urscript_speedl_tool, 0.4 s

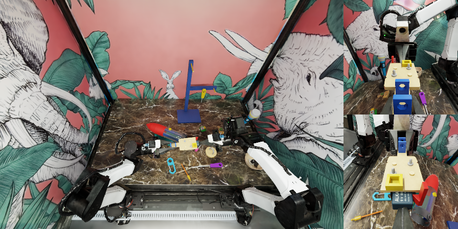R 146 625 317, -95 32 0, -9 -28 95, 0. L 1 621 303, 98 -17 5, 10 28 -95, 20. Camera 886, 0 78 62, 100 0 0

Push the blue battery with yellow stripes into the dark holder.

speedl(in_tool([0.008, 0.000, 0.024, 0.00, 0.00, 0.00]), a=5) # right
rq_move(255) # right
speedl(in_tool([0.000, 0.001, 0.000, -0.01, 0.00, 0.00]), a=5) # left
rq_move(255) # left
